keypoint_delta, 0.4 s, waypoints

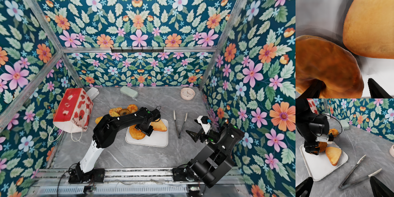R 261 670 335, -68 35 65, 70 1 72, 92. L -33 852 384, -12 99 5, 86 13 -49, 75. Camera 884, 0 77 63, 100 0 0

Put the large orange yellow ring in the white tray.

R500500500497500497503500503 L500473499504501502496499507
